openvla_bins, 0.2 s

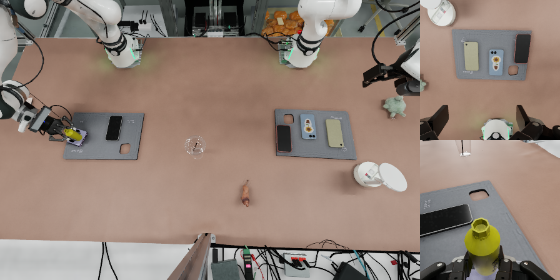R -674 -19 1053, 75 45 48, -34 89 -31, 36. L 517 -169 642, 7 17 98, -100 -2 7, 89. Camera 1048, -3 -34 -94

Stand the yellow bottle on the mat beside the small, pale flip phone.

143 128 137 128 127 128 0 128 128 128 128 128 128 255
